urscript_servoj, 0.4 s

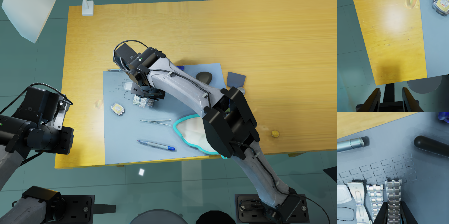R joints 48 141 124 -67 10 58, 358 40 18, 18 -5 -98, -20 -98 1, 19. L joints -13 59 47 -67 -1 -6, 177 276 105, 18 -2 -98, -12 -99 0, 33. Camera 2 0 839, 33 -1 -94, 0 -100 1
servoj([0.8310, 2.4667, 2.1682, -1.1690, 0.1758, 1.0172]) # right
rq_move(203) # right
servoj([-0.2354, 1.0269, 0.8150, -1.1691, -0.0128, -0.1126]) # left
rq_move(163) # left

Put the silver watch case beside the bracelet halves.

servoj([0.8307, 2.4641, 2.1675, -1.1693, 0.1750, 1.0082]) # right
rq_move(162) # right
rq_move(162) # left
